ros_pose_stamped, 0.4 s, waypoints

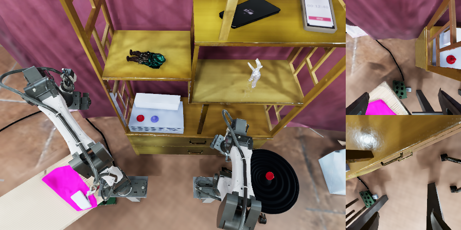R 173 -217 84, 29 19 -94, -39 -87 -29, 66. L 275 381 311, 49 -1 -87, -1 -100 0, 92. Camera -163 -16 983, 49 1 -87, 2 -100 -1
right_pose: {position: {x: 0.1731, y: -0.2170, z: 0.0841}, orientation: {x: -0.960, y: 0.219, z: -0.122, w: 0.125}}
right_gripper: {position: 0.0656}
left_pose: {position: {x: 0.2747, y: 0.3806, z: 0.3113}, orientation: {x: 0.967, y: -0.004, z: 0.255, w: 0.002}}
left_gripper: {position: 0.0918}

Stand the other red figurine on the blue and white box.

right_pose: {position: {x: 0.1878, y: -0.3217, z: 0.0887}, orientation: {x: -0.894, y: 0.431, z: -0.028, w: 0.120}}
right_gripper: {position: 0.0665}
left_pose: {position: {x: 0.2747, y: 0.3806, z: 0.3114}, orientation: {x: 0.967, y: -0.004, z: 0.256, w: 0.002}}
